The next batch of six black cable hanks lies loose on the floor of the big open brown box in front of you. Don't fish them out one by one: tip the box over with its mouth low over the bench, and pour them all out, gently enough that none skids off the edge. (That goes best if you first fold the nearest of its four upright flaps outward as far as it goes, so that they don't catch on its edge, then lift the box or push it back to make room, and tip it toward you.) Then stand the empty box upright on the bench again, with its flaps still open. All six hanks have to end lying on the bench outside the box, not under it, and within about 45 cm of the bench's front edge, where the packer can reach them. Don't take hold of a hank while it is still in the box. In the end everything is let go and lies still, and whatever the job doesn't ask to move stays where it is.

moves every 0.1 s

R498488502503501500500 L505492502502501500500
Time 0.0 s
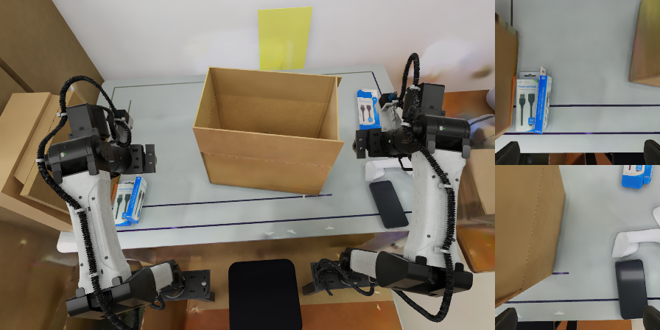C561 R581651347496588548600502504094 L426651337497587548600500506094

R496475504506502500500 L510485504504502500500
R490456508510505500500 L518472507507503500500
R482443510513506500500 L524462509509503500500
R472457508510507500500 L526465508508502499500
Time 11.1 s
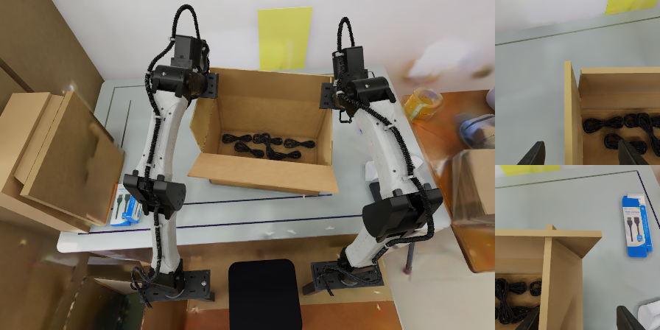C561 R563650389512574566599495488050 L468650402511572568599498487050

R500501499500500500460 L500502500500499501460
R500501499500500500460 L500502500500499501460
R502502497499501500473 L500501500500499500474
R503505496498501499489 L502502499500503501487
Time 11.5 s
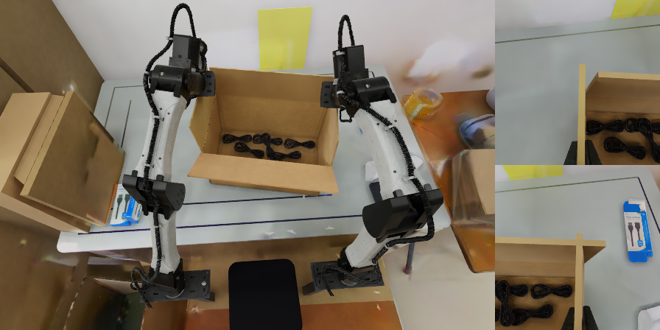C561 R563649390511573568599495490005 L466650402509572569600495492005

R502507496497502501495 L505503498499505503500
R501507496498502501500 L503503499499505504500
R501507496498502501500 L502503499499505504500
R500495494501502501496 L501490494503504504497
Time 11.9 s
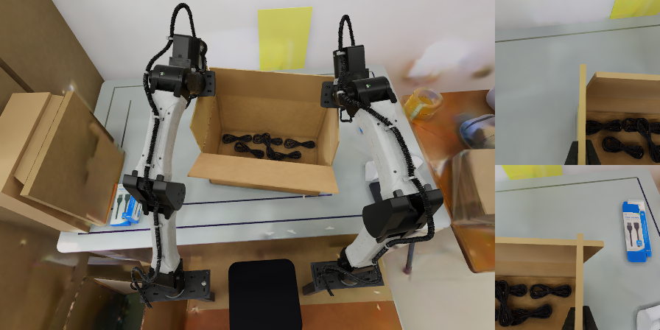C561 R563649390511573568599494490004 L466650402509572569600495492004

R499483491505501500496 L500478490507504503497
R497464487511500500496 L497459483513502503497
R497444484517500499496 L495439477519502502497
R494429483524498498496 L493423472525501502497
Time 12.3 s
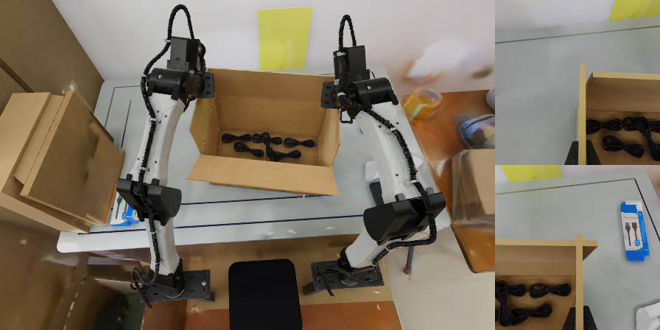C561 R562646388512571569599495489004 L465648399509570570600495491004

R495433486522498498496 L495426477524501501497
R497421487528497498496 L493412478530499499497
R499430493525498498496 L496421486527499499497
R496427495530497498496 L493417483532498499497
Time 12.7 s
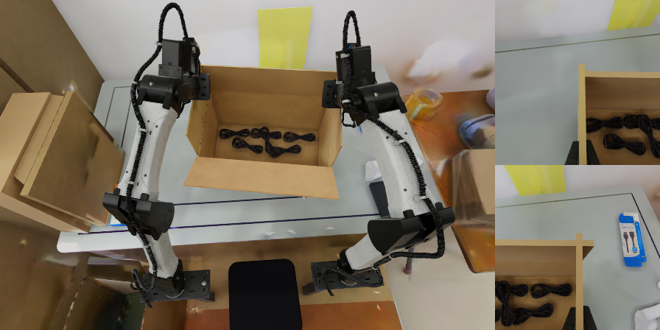C561 R561638383511565575599495490004 L464640393509565576600496491004

R496436499527497497496 L493424487530498500497
R493430498532496497496 L490417482535496499497
R496432500530496498496 L492419486532497499497
R499436501527497498496 L495423489530498499497
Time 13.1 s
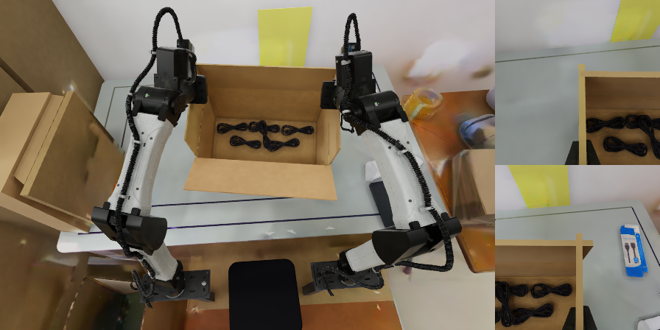C561 R559634382509558581600496492004 L462636390506557582600498494004

R501438502524498498496 L497426493527499499497
R497434500529497497496 L493423487532498499497
R497437499528497498496 L493426486530498499497
R498438498527497498496 L494425486529498499497
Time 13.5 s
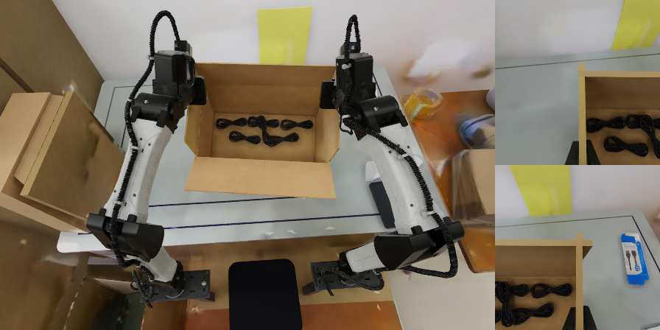C561 R558633383508553584600496493004 L461635389505553585600498495004

R500436499525498498496 L496423489527499499497
R501438499524498498496 L497427491526500498497
R497431496529497498496 L492420483532498498497
R497432496529497498496 L493422482531498498497
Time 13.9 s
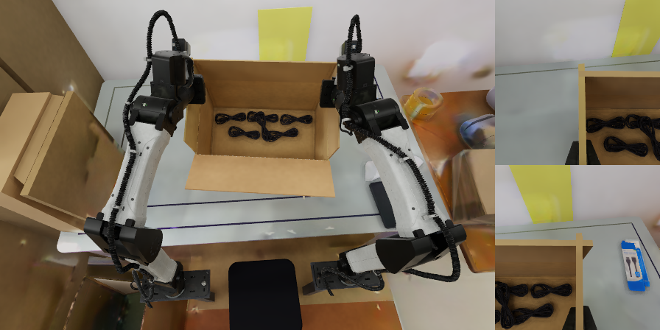C561 R557630382508548587600496493004 L461632389504548588600499496004

R497436497527497498496 L493424484529498498497
R495435497530496498496 L491423481533498499497
R492437496534496497496 L489428477536497499497
R489442489538495498496 L486433466540495499497
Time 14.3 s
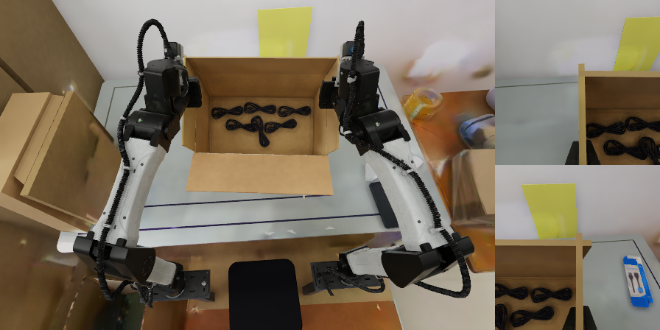C561 R555626381505537593600497496004 L458628384502536593600498499004

R492441490535496498496 L489430471537497500497
R496436493531497499496 L493427479533498500497
R500433497527498499496 L497425488529500500497
R497438491531497499496 L494431478533499500497
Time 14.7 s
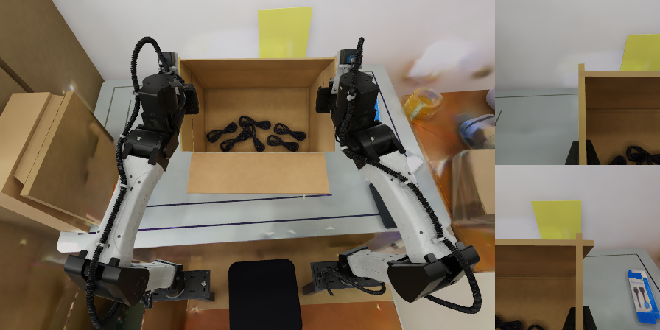C561 R553624380503526597600497498004 L457625381499526597600499501004

R494451480534496499496 L491445464536498500497
R491459472538495499496 L488452452540497500497
R492454474537496500496 L489446455539497501497
R496442482534497500496 L493434468536498501497
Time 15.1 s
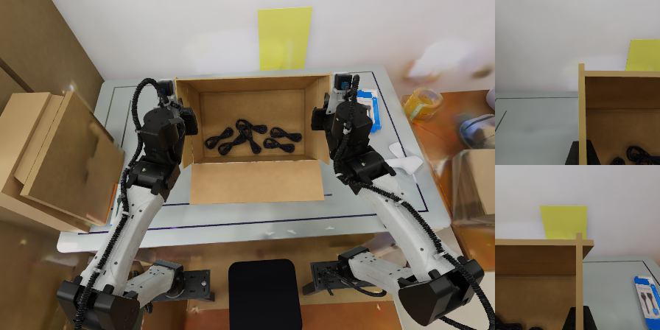C561 R551632374499515599600497501004 L454633372496515599600499504004

R500432489531499500496 L496425479533499501497
R502431490528499500496 L498425483530500501497
R501450485526499500496 L497446478529500501497
R500470482525498500496 L496465473528500501497
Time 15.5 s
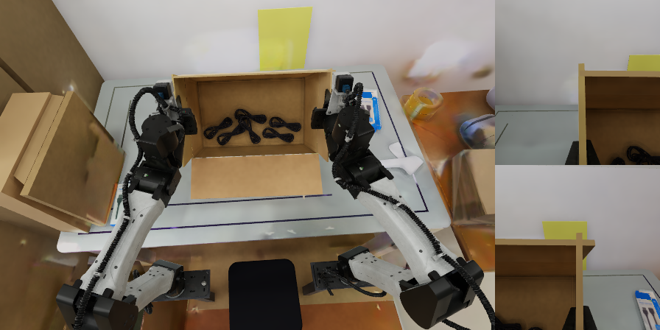C561 R550629374499505600600497501004 L454630371495505600600498505004

R498482480524498500496 L495476470527499501497
R499473485523498500496 L496465475525500501497
R500464488523499500496 L497456479525500501497
R501468490521499500496 L497459482523500501497
